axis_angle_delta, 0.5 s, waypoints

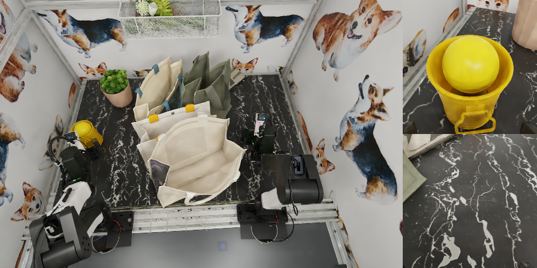R 362 -324 62, 87 -4 -49, -7 -100 -4, 91. L 297 409 105, 86 31 -41, 34 -94 0, 90. Camera -132 -48 921, 49 -3 -87, -6 -100 1

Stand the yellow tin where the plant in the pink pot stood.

right position: 0.0 0.0 0.0
left position: 6.7 2.3 -4.4; rotation: -0.05 0.33 -0.94 0.5; gripper: 9.1
